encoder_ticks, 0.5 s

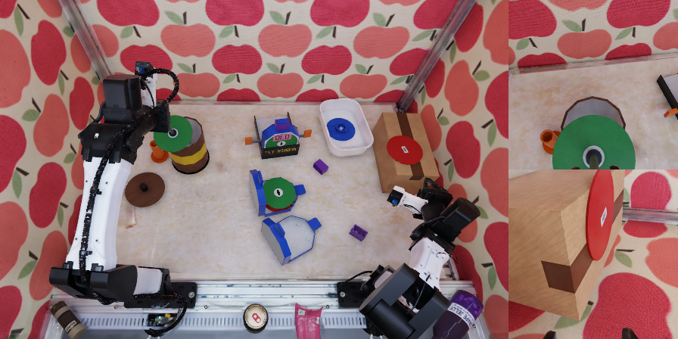R joints -47 55 20 12 -32 -102, 274 -466 170, 92 -22 -34, 33 -7 94, 40. L joints -4 78 98 -54 0 1, 378 278 390, 83 -6 -56, -9 -100 -2, 20. Camera -141 50 963, 51 -1 -86, 0 -100 1
1515,2675,2277,2189,1689,884,40,2002,2937,3167,1432,2047,2061,20

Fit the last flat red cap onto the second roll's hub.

2062,2513,2209,2143,2333,1107,40,2002,2937,3167,1432,2047,2061,0
